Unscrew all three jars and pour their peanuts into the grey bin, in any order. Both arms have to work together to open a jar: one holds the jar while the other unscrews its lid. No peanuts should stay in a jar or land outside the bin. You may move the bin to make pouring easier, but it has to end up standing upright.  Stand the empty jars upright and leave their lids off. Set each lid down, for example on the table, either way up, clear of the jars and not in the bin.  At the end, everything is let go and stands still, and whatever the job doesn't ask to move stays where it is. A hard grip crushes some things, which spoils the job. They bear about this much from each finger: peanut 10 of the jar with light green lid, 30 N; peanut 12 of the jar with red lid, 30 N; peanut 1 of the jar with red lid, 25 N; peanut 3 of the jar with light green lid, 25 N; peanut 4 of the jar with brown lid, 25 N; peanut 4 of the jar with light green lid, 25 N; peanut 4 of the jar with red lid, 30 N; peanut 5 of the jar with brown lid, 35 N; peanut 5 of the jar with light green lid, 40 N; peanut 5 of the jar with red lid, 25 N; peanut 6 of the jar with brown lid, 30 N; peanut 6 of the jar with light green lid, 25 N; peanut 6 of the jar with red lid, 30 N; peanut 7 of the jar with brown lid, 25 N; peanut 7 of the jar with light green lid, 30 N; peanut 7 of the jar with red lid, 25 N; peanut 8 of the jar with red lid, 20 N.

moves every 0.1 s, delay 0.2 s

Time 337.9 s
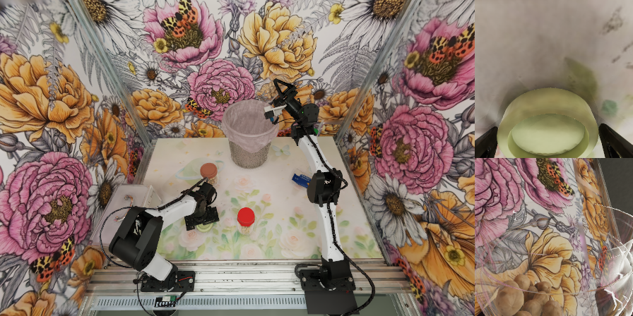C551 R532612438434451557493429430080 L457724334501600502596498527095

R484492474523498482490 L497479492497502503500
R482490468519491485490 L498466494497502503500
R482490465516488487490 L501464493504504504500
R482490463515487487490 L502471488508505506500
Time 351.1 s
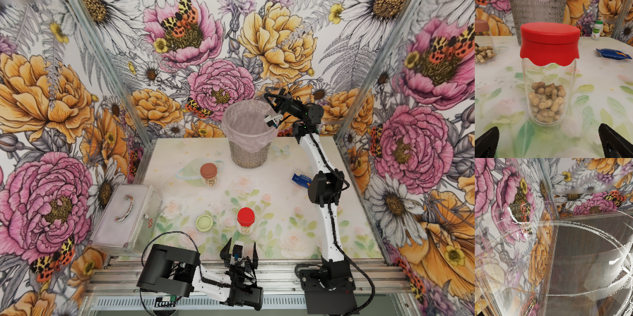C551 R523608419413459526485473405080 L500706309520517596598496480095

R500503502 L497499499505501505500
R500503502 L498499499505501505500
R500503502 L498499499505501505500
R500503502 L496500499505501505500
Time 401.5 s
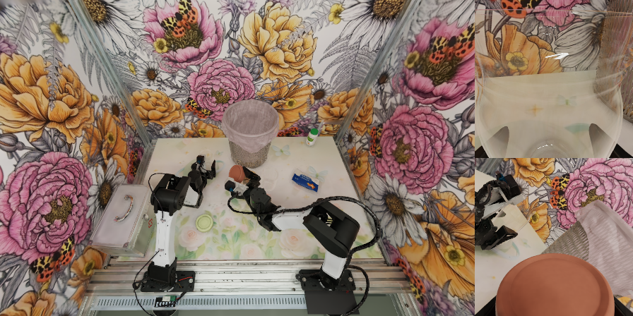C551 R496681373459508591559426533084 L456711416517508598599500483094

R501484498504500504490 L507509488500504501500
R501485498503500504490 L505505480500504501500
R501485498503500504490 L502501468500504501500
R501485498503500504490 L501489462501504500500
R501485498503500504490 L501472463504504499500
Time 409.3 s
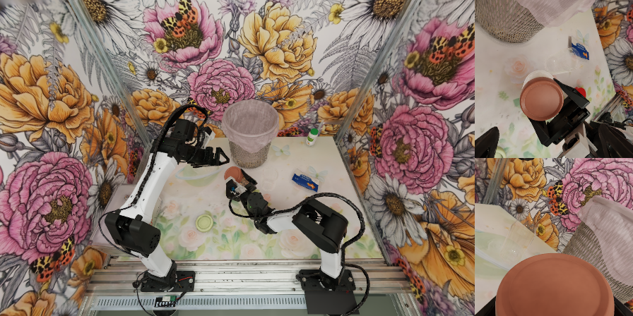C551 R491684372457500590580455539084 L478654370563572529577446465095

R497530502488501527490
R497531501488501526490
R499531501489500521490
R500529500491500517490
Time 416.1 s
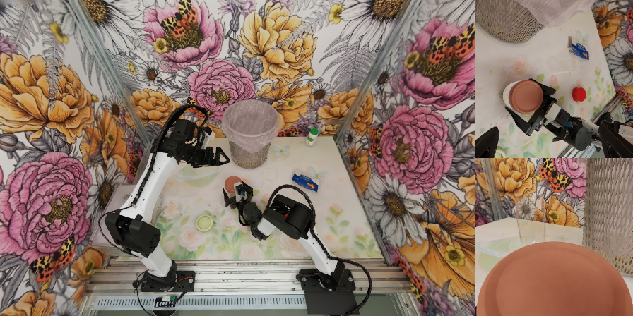C551 R488707373458500591591500542095 L478654370563572529577446465095

R503527499495501494500
R502523499495501494500
R502519499496501495500
R502519499496501494500
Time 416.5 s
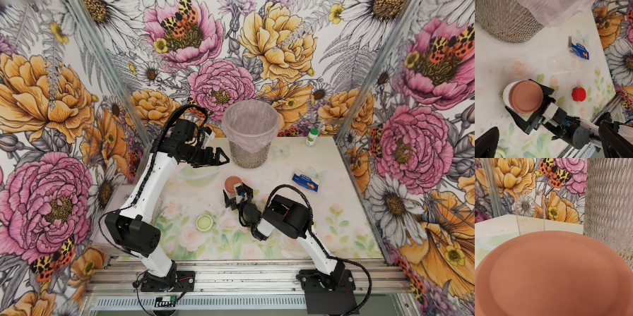C551 R489709373458502591591500542095 L478654370563572529577446465095

R502519499496501494500
R501519499496500494500
R501519499496500494500
R502519499496500494500
R502519499496501494500
R502519499496501494500
R502519499496501494500
R502519499496501494500
R502519499496500494500
R501518499496500494500
R501518499496500494500
R502519499496501494500
R502519499496501494500
R502518499496501494500
R501518499496500494500
R501519499496500494500
R501519499496500494500
R502519499496500494500
R502519499496501494500
R502518499496501494500
R502518499496501494500
R502522498495500494500
R502525497495500494500
R502527497494500493500
R503529496494500493500
R503528496494500493500
R503527496494500494500
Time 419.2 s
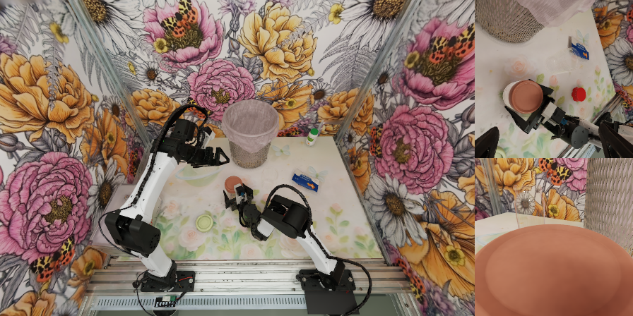C551 R489711373458503591591500542095 L478654370563572529577446465095

R503524496494500494500
R503522496495500494500
R503521497495501494500
R503521497495501494500
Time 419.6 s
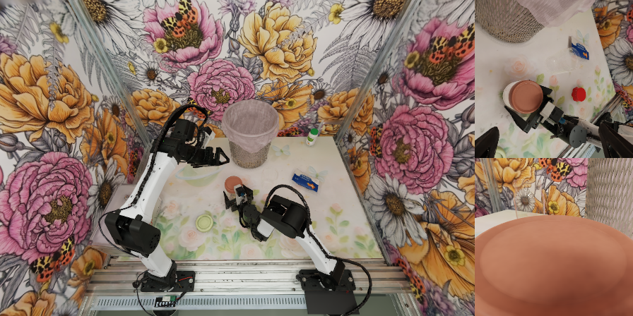C551 R489712373458504591591500542095 L478654370563572529577446465095

R503520497495500494473
R503520497495501493473
R504520497495501493485
R503520497495501493485
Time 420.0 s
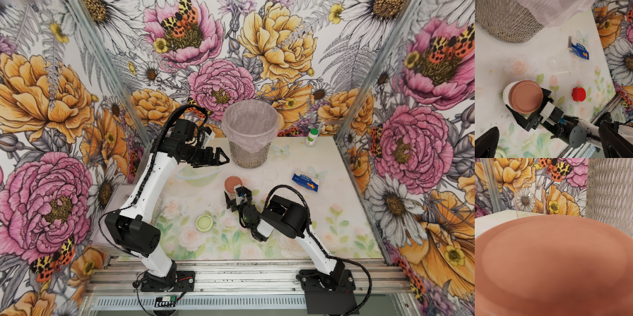C551 R489712372458504590591501542084 L478654370563572529577446465095

R503520497495500493485
R503520497495500493490
R503521497495501493490
R503520497495501493490
R503520497495501493490
R503520498495501493490
R503520497495500493490
R503520497495500493490
R503520497495501493490
R504520497495501493490
R503520497495500493490
R503520497495500493490
R503520497495501493490
R504520497495501493490
R503520497495500493490
R504520498495501493490
R503520498495501493490
R503520497495500493490
R503520497495500493490
R503520497495500493490
R503520497496501493490
R504520498495501493490
R503520497496500493490
R503520497496500493490
R503520497495500493490
R503520498496501493490
R503513497496501494490
R503506497497501494490
R503493497498500495490
R503481497499500495490
R504472498503500490490
R503463499507500487490
R502455501512500484490
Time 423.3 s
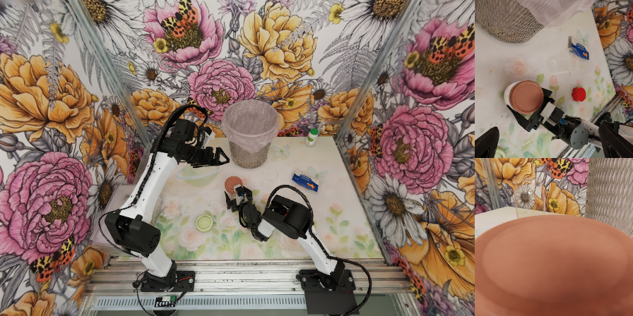C551 R490712371458510590590494543084 L478654370563572529577446465095

R503447502515499483490
R504441502517499483490
R506439502518499482490
R507438502518499481490
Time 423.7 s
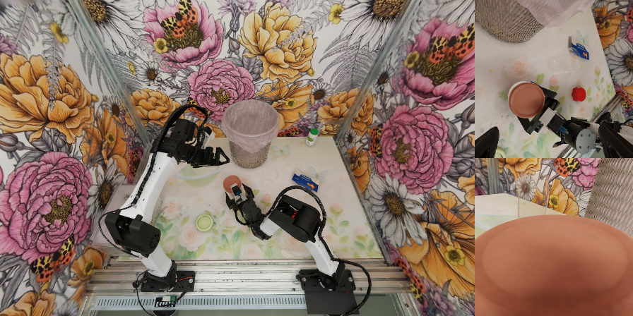C551 R490706371458513590586475544084 L478654370563572529577446465095

R509439503518499481490
R511440504519499481490
R513441504519500480490
R512444503518500482490
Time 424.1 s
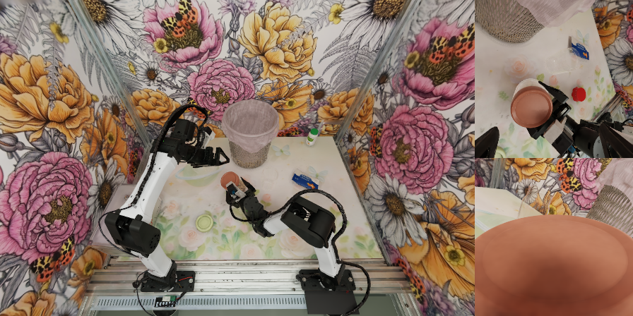C551 R492695371458511590577452542084 L478654370563572529577446465095

R511446502517500483490
R510451501515499488490
R510455501513500491490
R508462501510500496490
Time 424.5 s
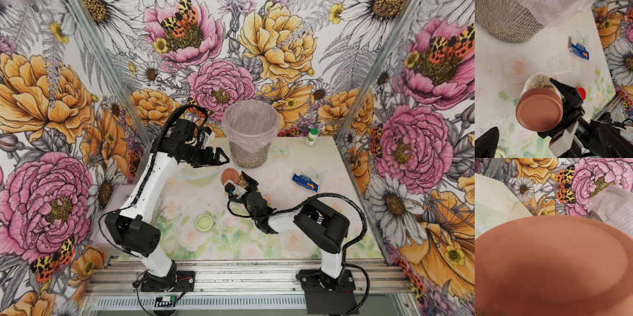C551 R494687372458510590564432537084 L478654370563572529577446465095

R506466501509500500490
R505468501508501503490
R505467502508501505490
R505467502507501506490
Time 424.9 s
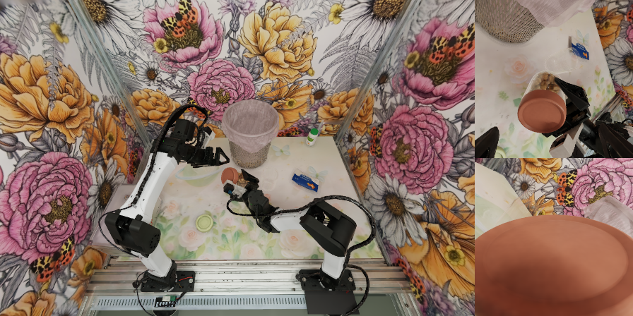C551 R495685371458511590557426536084 L478654370563572529577446465095

R505466502507501507490
R505466502507501507490
R505465502508501507490
R505465502508501507490
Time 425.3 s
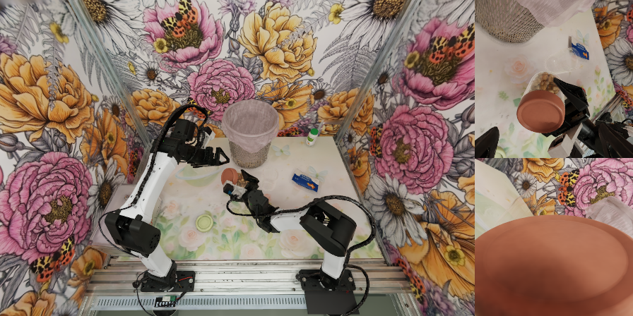C551 R494686371458512590556426536084 L478654370563572529577446465095

R505465502508501508490
R505465502508501508490
R505464502508501508490
R506465502508501508490
R506465502508501508490
R506465502508501508490
R505464502508501508490
R505464502508501508490
R505465502507501508490
R504468501507501507490
R503469501507501507490
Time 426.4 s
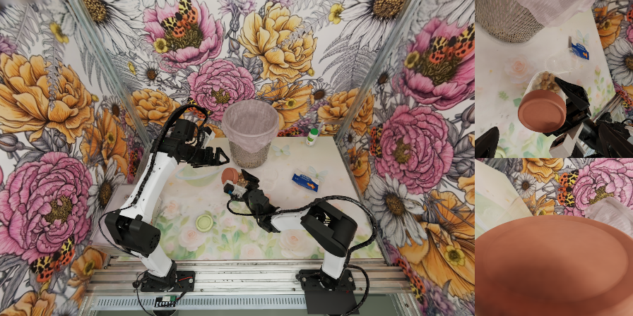C551 R495685372458511590556426536084 L478654370563572529577446465095

R503471501507501507490
R503471501507501507490
R503471501507501507490
R503471501507501507490
R503471501506501507490
R503472501506501507490
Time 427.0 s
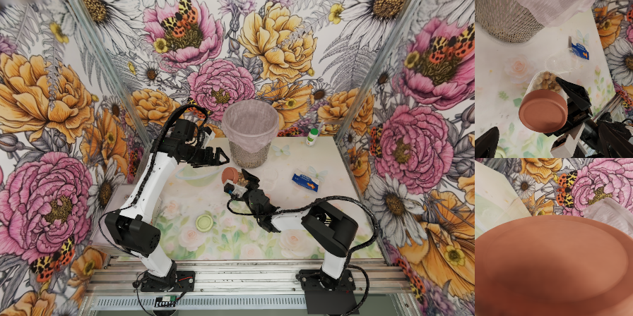C551 R495684372458511590556425535084 L478654370563572529577446465095

R503477501505501506490
R502484501504501504490
R502489502503501503490
R502490502502501503490
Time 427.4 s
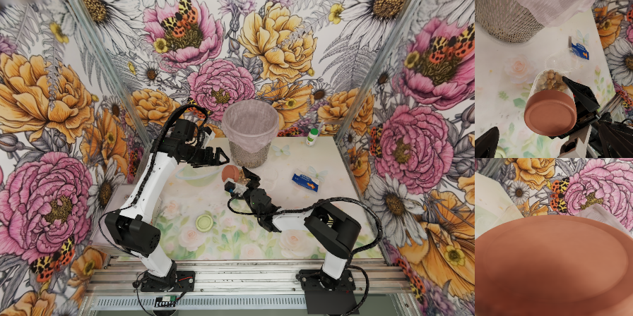C551 R495680372457506590559426533084 L478654370563572529577446465095

R501489501502501503490
R501490501502501503490
R501490501502501503490
R501490501502501503490
R501490501502501503490
R501490501502501503490
R501490501502501503490
R501490501502501503490
R501491501502501502490
R500494501
R500496501
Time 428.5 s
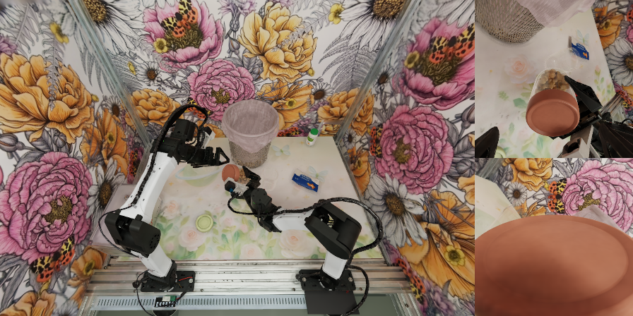C551 R496678372458504591560427531084 L478654370563572529577446465095

R499498501
R499498501
R499498501 L504505501
R499498501 L508509502
R499498501 L515515502
R499498501 L520520501500499500500
